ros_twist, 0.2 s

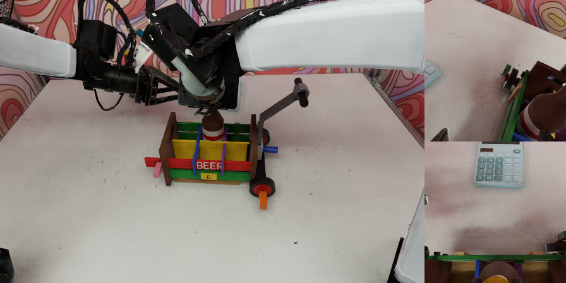R 350 -23 182, 75 -4 -66, -9 -99 -4, 21. L 418 59 155, 14 -94 -32, -93 -24 28, 65. Camera -127 -34 495, 74 2 -68, 0 -100 -3

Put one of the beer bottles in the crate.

right_twist: {linear: {x: -0.002, y: -0.002, z: -0.034}, angular: {x: 0.00, y: 0.00, z: 0.00}}
right_gripper: {position: 0.000}
left_twist: {linear: {x: 0.000, y: 0.000, z: 0.000}, angular: {x: 0.00, y: 0.00, z: 0.00}}
left_gripper: {position: 0.066}
